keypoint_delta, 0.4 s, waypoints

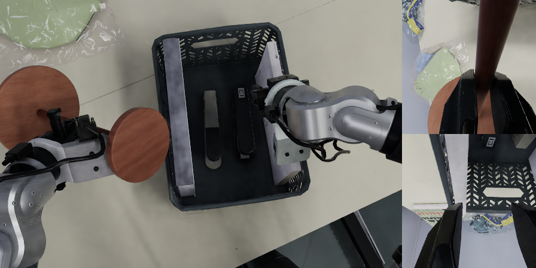R 105 647 243, -10 85 52, -98 0 -20, 41. L -163 607 173, 28 69 66, 14 65 -74, 11. Camera 833, 0 97 26, 100 0 0

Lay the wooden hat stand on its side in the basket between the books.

R554475501474500508455483492 L549473522480505499497520481
